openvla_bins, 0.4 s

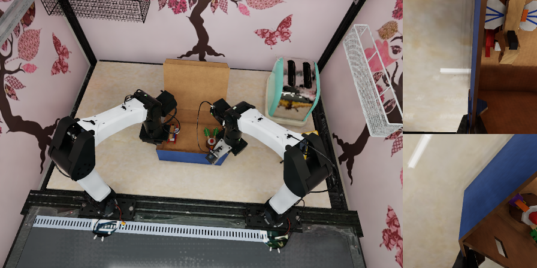R 105 65 910, -2 51 86, -67 -64 36, 2. L -168 34 922, -2 51 86, 100 9 -3, 6. Camera 915, 2 -50 -87

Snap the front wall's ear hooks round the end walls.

128 127 128 128 128 128 49 128 128 128 128 129 130 56
